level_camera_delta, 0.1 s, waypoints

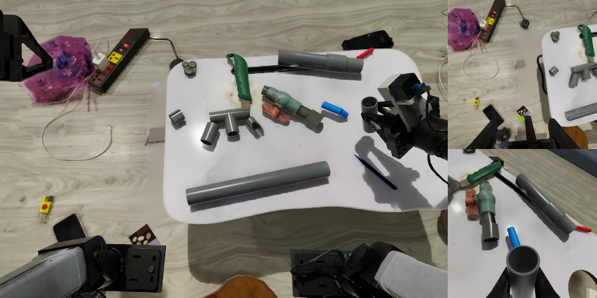R 285 460 241, -44 58 69, 73 -21 65, 27. L -260 262 214, 5 90 43, 100 -2 -9, 57. Camera 556, -2 94 34, 100 2 0

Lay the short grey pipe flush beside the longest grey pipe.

R472506481481479478473 L532524485505525498499
